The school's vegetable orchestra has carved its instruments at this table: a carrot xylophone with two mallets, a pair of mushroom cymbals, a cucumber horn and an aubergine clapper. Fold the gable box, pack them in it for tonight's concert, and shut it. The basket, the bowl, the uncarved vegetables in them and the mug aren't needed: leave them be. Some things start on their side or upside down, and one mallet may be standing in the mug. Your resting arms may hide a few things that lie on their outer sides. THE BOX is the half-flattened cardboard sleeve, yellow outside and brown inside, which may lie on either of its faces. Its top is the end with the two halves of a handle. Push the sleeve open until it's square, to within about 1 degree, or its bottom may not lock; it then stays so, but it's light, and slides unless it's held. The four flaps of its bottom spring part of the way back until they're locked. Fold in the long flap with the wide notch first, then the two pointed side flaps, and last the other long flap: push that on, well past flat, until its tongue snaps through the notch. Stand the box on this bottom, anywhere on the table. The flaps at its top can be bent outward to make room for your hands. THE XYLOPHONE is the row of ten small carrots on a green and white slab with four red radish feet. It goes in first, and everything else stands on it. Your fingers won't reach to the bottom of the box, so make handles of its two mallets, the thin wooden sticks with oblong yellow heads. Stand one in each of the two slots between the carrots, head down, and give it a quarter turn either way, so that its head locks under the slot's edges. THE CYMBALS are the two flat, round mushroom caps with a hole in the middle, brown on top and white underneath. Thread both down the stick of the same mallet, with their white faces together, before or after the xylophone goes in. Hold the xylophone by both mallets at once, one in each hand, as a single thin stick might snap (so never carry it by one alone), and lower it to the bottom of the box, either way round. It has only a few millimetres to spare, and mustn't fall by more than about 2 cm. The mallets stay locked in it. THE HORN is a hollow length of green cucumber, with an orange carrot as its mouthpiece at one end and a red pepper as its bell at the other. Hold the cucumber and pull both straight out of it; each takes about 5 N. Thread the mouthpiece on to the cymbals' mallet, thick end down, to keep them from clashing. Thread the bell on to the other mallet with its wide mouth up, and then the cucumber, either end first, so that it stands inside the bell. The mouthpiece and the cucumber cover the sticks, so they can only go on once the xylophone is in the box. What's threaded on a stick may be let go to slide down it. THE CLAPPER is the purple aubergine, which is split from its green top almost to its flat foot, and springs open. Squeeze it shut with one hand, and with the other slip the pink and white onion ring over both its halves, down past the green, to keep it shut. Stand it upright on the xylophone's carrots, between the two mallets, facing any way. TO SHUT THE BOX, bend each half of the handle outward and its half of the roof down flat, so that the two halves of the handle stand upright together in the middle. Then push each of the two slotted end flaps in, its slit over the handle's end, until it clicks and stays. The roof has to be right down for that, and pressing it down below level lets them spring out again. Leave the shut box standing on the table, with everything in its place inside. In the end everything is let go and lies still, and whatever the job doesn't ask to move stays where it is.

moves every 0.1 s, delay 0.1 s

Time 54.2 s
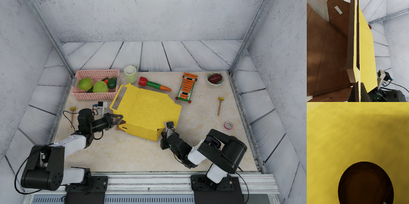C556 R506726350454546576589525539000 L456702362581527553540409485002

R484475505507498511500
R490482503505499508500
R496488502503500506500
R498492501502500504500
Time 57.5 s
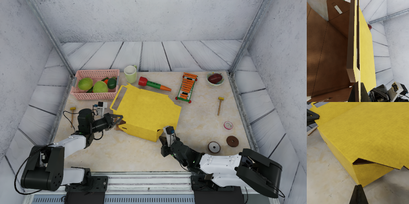C556 R504713337442540571582524552000 L456702362580527553540409486002

R523526499498505486500
R520523499498504487500
R515517499498503490500
R509510499498502494500
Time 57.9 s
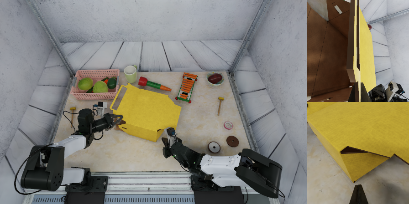C556 R508717337448545572585518550000 L456702362581527553540409486002

R505506500499501497500
R502503500
hold
hold
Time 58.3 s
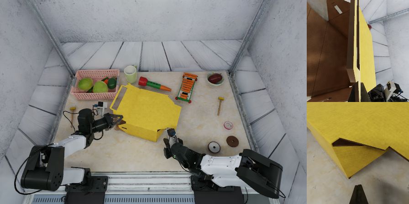C556 R510719336451548573586515549000 L456702362581527553540409486002

hold
R487505495503506501500
R474509490506513501500
R472505492507514503500
R468495504510519509500
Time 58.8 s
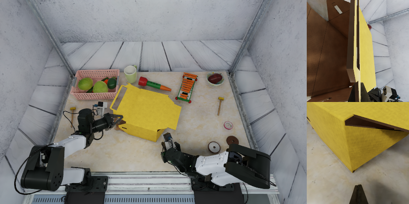C556 R507724333454550573587509548000 L456702362581527553540409486002

R464485512514523515500
R467489510512520513500
R467494512511518511500
R469495518511517509500
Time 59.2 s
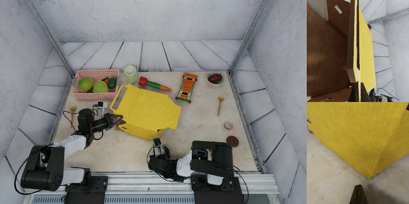C556 R495728333466543584593505535000 L456702362581527553540409486002

R466499520511516507500
R475499514508511506500
R481499512507509505500
R484499512506508504500
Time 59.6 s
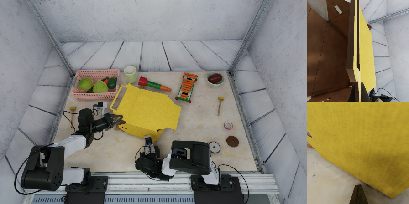C556 R485729338476534591597506524000 L456702362581527553540409486002

R482501513506508503500
R484502512505507502500
R492500512504505502500
R499499513503504501500
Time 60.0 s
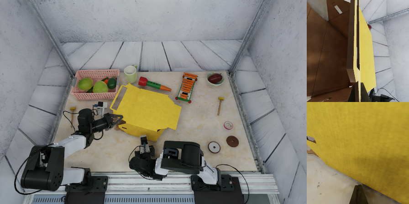C556 R479730341480529594598507519000 L456702362581527553540409486002

R503499513502503501500
R503499512
R502501511
R502503510
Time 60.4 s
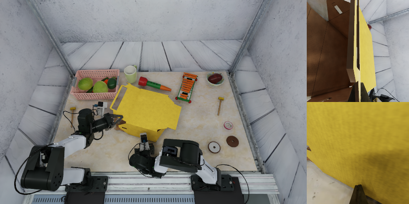C556 R480729344482527595598507517000 L456702362581527553540409486002

R502505508
R502505506
R502505504 L501501499
R502506503 L501502498
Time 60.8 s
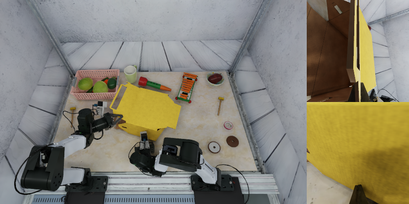C556 R480728346482526595598508517000 L456701363580526554540410485002

R502506503 L501502498
R502506503 L501502498
R502505503 L501502498
R502504502 L501502498
